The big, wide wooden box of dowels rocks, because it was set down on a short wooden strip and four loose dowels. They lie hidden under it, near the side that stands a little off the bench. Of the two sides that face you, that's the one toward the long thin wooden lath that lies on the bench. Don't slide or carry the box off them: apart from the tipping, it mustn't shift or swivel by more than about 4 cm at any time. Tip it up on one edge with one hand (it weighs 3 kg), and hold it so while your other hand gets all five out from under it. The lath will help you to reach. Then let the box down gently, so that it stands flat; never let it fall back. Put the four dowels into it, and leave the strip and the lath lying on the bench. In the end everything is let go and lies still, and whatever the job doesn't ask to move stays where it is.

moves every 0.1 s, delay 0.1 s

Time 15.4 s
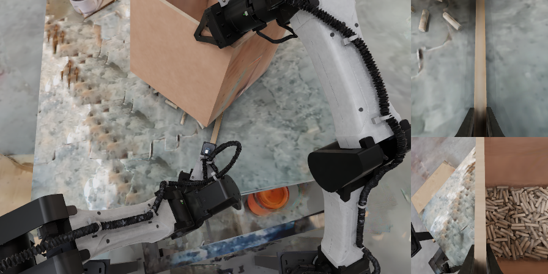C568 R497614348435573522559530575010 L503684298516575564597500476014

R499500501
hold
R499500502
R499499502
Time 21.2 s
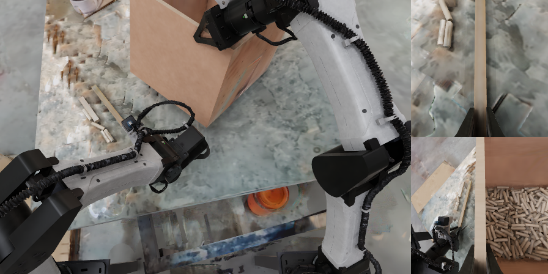C568 R497615347435573523559529576010 L463684312460579546577502564014

R488516487507502496491 L500504500501500499517
R486518486507502495491 L499490499500500499514
R486518487507502495491 L499477499
R486519487507502495491 L484470507496496495500
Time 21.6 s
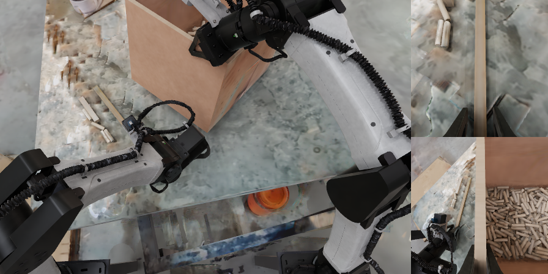C568 R494620343438574526559521578010 L463684312460579546577502564029

R486520486508503496491 L470463515493493490500
R487520487508503496491 L451471524489489484500
R487520487508503496491 L440483527485487481500
R488518489507503497491 L444495524482490480500
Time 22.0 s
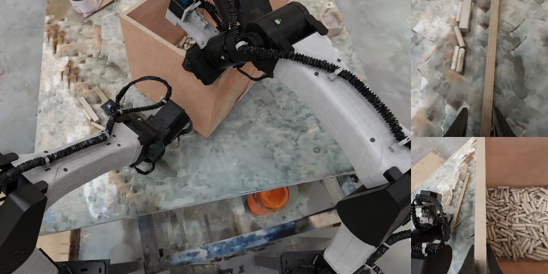C568 R491625338442576530559513580010 L452676319460583538569499573030

R489518489508504497491 L454499520482493479500
R490517490507504497491 L469500516485497481500
R490516491507503497491 L477506512486499483500
R492514493507503498491 L488510503487501486500
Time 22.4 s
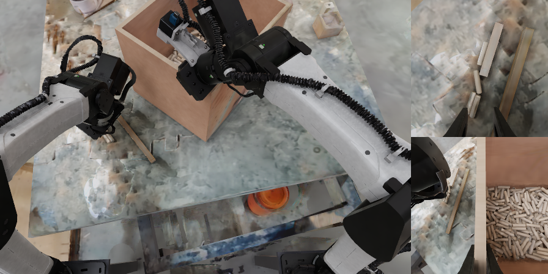C568 R488631335446577534559506581010 L433673329468592523556499583030

R495513494506503498491 L494509499489502488500
R497510496506504499491 L500505497493503490500
R499508499505504499491 L504503497495503492500
R500506500505504500491 L505502497497502493500
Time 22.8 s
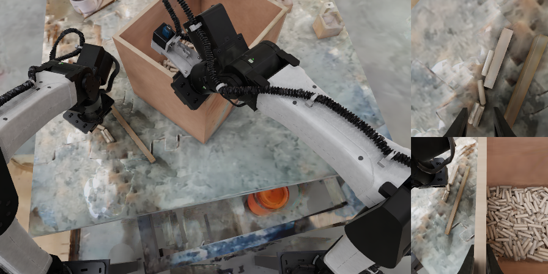C568 R486634333447577536559503581011 L430675330474595515555502583030

R501505501504504500491 L504502498497502493500
R502504500504504500491 L504502499498502494500
R502504500504504499491 L504502499498502494500
R502504500504504499491 L503502499499501495500
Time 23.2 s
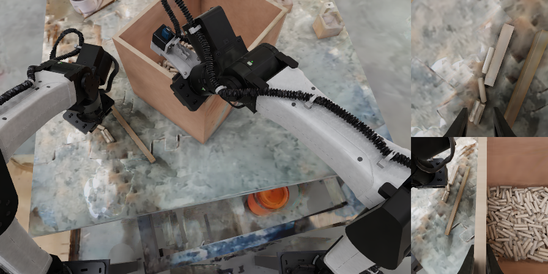C568 R486635333447577536559503581011 L430675330476596514556502583030

R502504501504504499491 L502501500499501496500
R502504501504503499491
R502504501503503499491
R502504501501502499491
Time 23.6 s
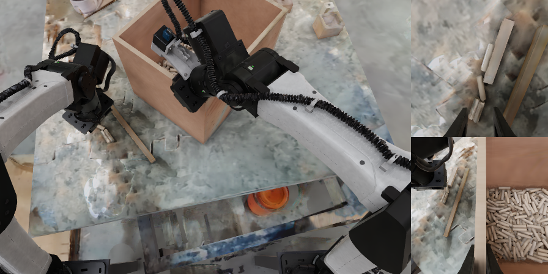C568 R486635333446575539560501580011 L431676329480597513557501582030

R502504501
R502504501
R502504501
R502504501
R502504501
R501504500
R501504500 L500510500
R501504501 L500521501
R501504501 L500530501
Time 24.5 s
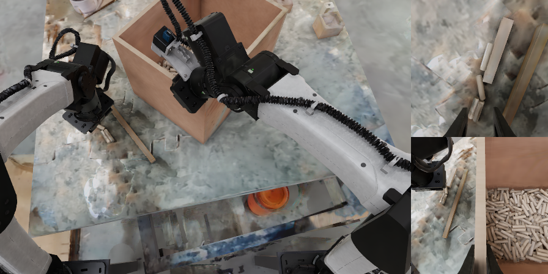C568 R486635333446574540560501580010 L431676329480597513557501582030

R501504500 L500537500
R501504501 L500532500
R501504500 L500524501
R501504500 L500515502
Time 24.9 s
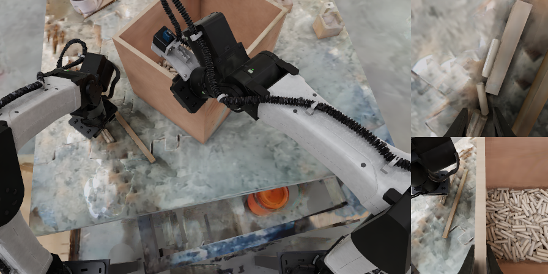C568 R486635333446574540560501580010 L431685329480597510557503582030

R501504500 L500510502
R501503500 L500508500
R501503500 L499508498
R501503500 L499508497
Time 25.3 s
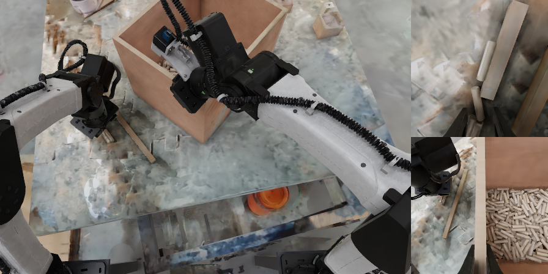C568 R486635333447574540560500580010 L431685330480597513557501582030

R501503500 L499508497
R501503500 L499507498
R501503500 L500504499
R501503500 L500502500
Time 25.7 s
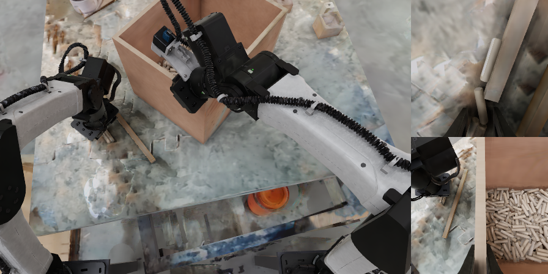C568 R486635333447574540560500580010 L431687329480597512557501582030

R501503500 L500502500
R501503500 L500502500
R501503500 L500502500
R501503500 L500502500
R501503500 L500502500
R501503500 L500502500
R501503500 L500502500
R501503500 L500502500
R501503500 L500502500
R500501500500500499526 L498501501500499500493
R500500500500500500526 L497500501500499500493
R501488499499500499519 L497500500500499501487
R509485493493501495500 L497500500500499500491
